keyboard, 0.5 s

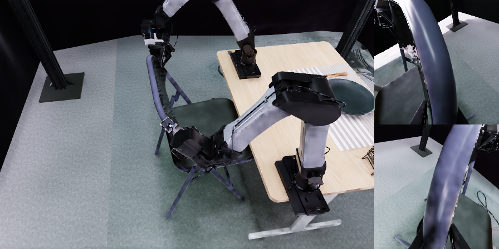R -36 687 524, -46 45 77, 69 -37 63, 30. L -123 687 899, -12 42 -90, -91 32 27, 31. Camera 761, 0 77 64, 100 0 0

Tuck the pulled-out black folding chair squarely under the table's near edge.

R> d47 r1 s9 e3 x30 L> d63 s3 e3 x31
